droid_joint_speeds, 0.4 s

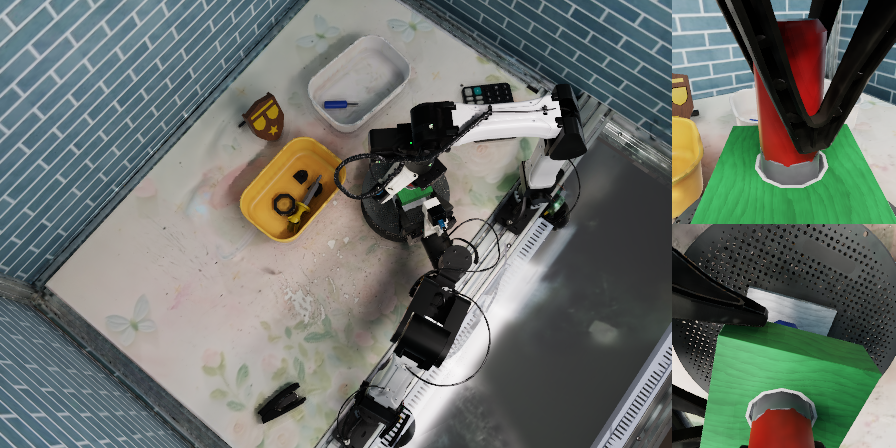R joints 42 96 93 -87 1 -36, 222 -110 185, -1 -1 -100, 98 -22 0, 26. L joints -80 115 38 78 -52 0, 196 -92 137, 87 -49 1, -49 -87 1, 72. Camera 72 344 1417, 17 -21 -96, -79 -62 0

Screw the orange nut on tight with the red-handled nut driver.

[0.00, -0.01, -0.01, 0.00, -0.01, 1.90, 1.00, 0.00, 0.00, 0.00, 0.00, 0.00, 0.01, 0.67]
